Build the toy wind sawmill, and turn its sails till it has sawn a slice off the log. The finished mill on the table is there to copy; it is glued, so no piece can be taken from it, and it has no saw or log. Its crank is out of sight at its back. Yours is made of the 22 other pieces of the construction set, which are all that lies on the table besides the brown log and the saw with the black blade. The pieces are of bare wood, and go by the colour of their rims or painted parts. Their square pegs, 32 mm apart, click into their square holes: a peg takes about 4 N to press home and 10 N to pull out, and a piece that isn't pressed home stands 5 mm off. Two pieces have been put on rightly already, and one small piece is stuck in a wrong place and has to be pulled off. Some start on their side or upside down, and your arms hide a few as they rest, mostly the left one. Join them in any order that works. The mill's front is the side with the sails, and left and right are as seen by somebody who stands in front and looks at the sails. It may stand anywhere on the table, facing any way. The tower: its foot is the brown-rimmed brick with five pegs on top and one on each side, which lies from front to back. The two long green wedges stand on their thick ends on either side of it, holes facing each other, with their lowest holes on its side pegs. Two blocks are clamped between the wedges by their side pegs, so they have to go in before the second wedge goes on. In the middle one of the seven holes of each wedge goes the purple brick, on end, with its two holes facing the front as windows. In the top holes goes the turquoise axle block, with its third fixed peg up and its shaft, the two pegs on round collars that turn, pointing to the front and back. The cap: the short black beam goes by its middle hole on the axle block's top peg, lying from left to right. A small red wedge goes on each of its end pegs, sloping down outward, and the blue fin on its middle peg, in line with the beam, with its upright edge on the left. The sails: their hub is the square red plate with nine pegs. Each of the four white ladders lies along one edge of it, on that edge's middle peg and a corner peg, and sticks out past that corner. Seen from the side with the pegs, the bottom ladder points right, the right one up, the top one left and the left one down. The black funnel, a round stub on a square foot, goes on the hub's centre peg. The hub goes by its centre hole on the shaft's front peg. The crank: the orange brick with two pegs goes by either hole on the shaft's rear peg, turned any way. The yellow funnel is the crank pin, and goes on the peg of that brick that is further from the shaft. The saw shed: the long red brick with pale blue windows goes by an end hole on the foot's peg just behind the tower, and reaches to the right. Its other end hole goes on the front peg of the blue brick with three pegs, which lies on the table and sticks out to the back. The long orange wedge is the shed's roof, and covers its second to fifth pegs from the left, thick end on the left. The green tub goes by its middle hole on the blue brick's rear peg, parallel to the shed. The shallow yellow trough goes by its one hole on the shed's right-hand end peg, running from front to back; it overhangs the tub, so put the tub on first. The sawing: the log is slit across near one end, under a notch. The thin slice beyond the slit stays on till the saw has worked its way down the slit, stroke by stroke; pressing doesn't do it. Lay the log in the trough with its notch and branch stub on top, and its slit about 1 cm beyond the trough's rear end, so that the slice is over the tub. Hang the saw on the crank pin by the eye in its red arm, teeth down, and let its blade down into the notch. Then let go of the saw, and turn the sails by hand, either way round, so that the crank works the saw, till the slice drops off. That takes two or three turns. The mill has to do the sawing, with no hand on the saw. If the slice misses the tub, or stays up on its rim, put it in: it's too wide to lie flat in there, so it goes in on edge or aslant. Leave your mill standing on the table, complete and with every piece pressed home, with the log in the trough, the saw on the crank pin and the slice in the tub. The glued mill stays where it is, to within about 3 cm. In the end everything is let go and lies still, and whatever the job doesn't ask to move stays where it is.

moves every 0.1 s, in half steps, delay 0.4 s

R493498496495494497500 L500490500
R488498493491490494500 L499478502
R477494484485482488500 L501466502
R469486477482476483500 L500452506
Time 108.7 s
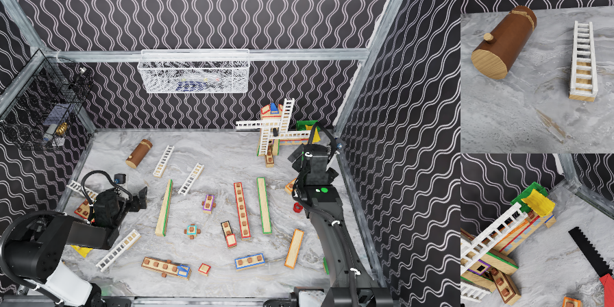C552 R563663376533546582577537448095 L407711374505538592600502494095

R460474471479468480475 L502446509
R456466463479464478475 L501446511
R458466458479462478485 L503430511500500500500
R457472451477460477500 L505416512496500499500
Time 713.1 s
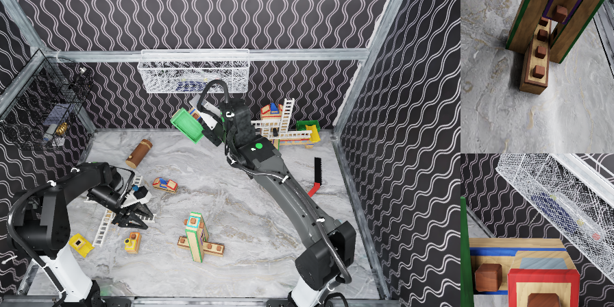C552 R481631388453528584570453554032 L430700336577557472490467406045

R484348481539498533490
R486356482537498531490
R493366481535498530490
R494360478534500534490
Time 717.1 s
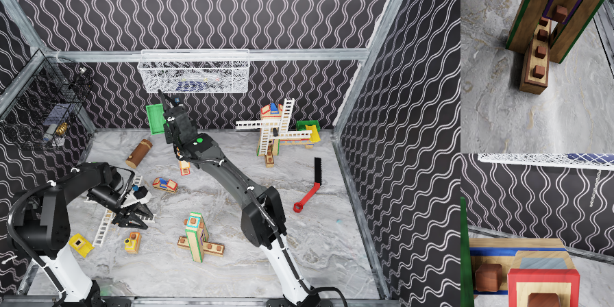C552 R450658408467541585594511531032 L430700336577557472490467406045

R498498499494512515490
R500506494491514512490
R501512488489514511490
R502520486485516510490
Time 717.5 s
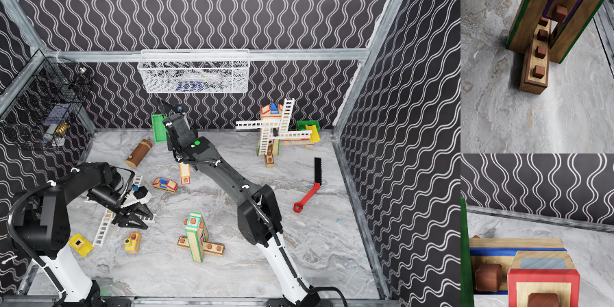C552 R451671408472552581596513525032 L430700336577557472490467406045

R502530476479516509490
R507538467476516506490
R507530467478516504490
R509522457476516504490
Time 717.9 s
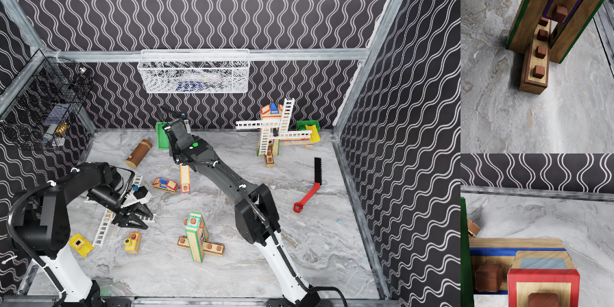C552 R452680406477561576597515518032 L430700336577557472490467406045

R512524447472516503490
R509516451476514504490
R514516442473514501490
R518516434471514500490
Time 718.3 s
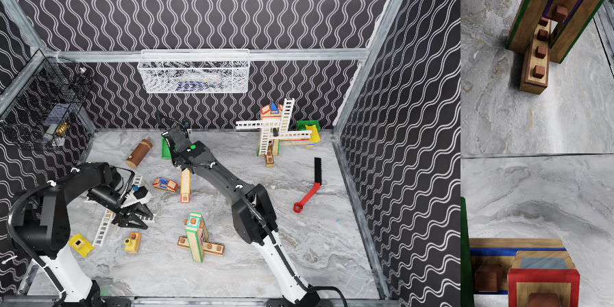C552 R454690401483572568599514509032 L430700336577557472490467406045

R517512438473512499490
R520510433471514499490
R526510426470514496490
R530508425471516494490
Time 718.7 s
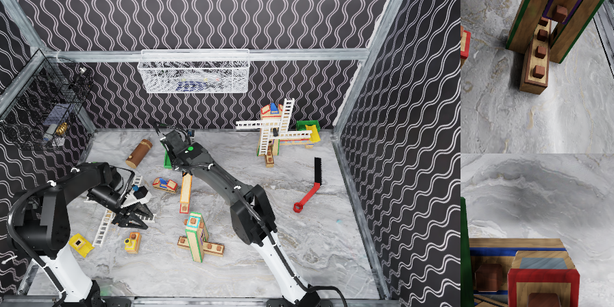C552 R457696394490581557599512500032 L430700336577557472490467406045

R530504427473514493490
R525492436478512496490
R523486446482512497490
R521480452486510498490
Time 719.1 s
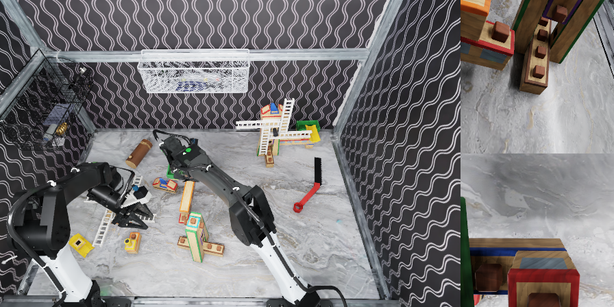C552 R461702384497590543599507492032 L430700336577557472490467406045

R520474458488510499490
R515470467492508500490
R510472472496506501490
R508474477
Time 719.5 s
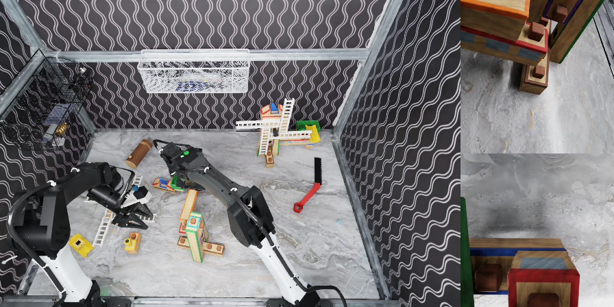C552 R465707376504595531599500485032 L430700336577557472490467406045

R506478479499502504490
R504476485
R498468493504502507490
R494464498506502510490
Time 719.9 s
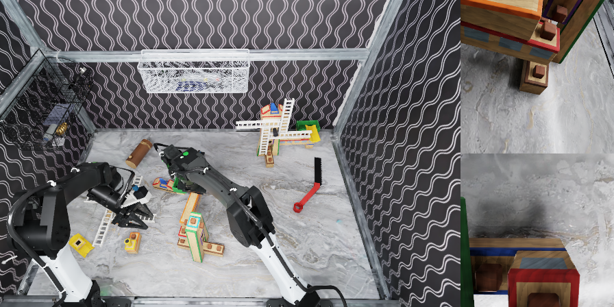C552 R467709373508596527598497482032 L430700336577557472490467406045

R492462498508502510490
R495462497506500510490
R497458495506500508490
R497452497506500508490
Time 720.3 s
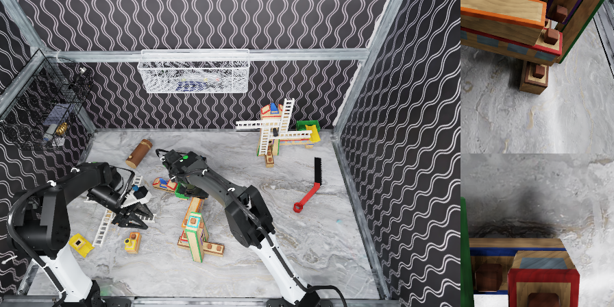C552 R468713370511597523598493482032 L430700336577557472490467406045

R497452497506500508490
R497452497506500508490
R497456497506500508490
R497464497505500505490
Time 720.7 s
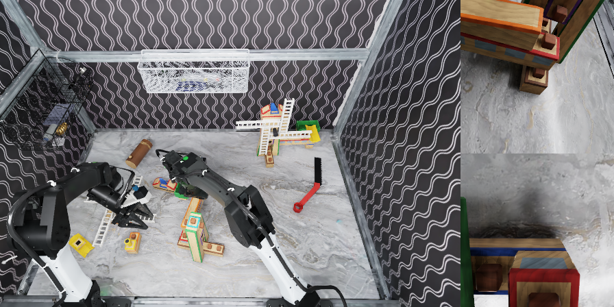C552 R468714371510597523598495481032 L430700336577557472490467406045

R499482498
hold
R501510498
R502510499
R502510499
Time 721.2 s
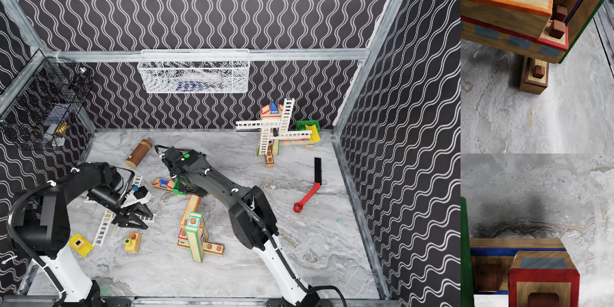C552 R467708371506596527598499481032 L430700336577557472490467406045

R502510501
R502510501
R500508500
R500508500
R499508502
R499508502
R499508502
R500512500
R500518500
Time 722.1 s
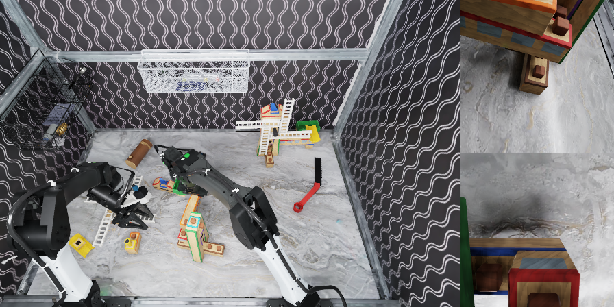C552 R467707370506596527598499481032 L430700336577557472490467406045

R501518496
R504522493
R503520495
R501512498
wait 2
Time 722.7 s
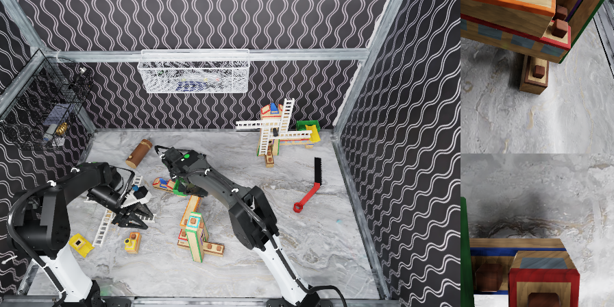C552 R468709370507596526598498481032 L430700336577557472490467406045

hold
hold
R501494498
R500490500
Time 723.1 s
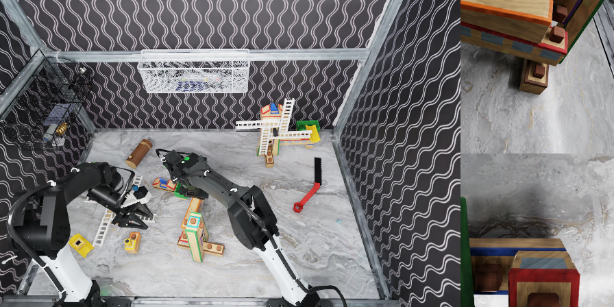C552 R468711369508597525598497481032 L430700336577557472490467406045

R498488501
R498484501
R498486501
R498486499
